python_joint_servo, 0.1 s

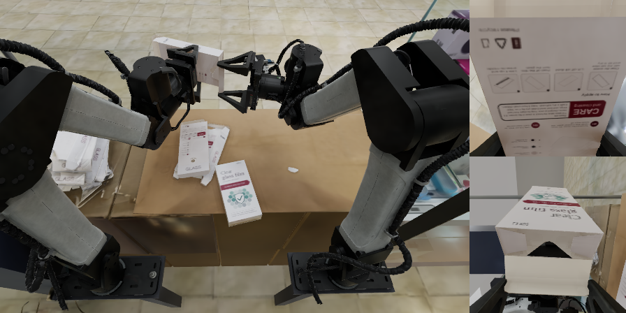R joints 14 107 50 58 -64 93, 383 6 206, 22 97 1, -2 2 -100, 79. L joints -20 97 40 55 0 -89, 447 75 205, 94 -35 -2, 2 -2 100, 81. Camera -85 -5 555, 58 -3 -82, -2 -100 2
right.servo_j([0.239, 1.861, 0.875, 1.015, -1.111, 1.620])
right.gripper.move(0.079)
left.servo_j([-0.349, 1.686, 0.696, 0.967, 0.006, -1.561])
left.gripper.move(0.081)

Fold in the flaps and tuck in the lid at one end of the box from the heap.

right.servo_j([0.206, 1.866, 0.882, 0.996, -1.107, 1.608])
right.gripper.move(0.078)
left.servo_j([-0.331, 1.690, 0.696, 0.973, -0.010, -1.570])
left.gripper.move(0.079)
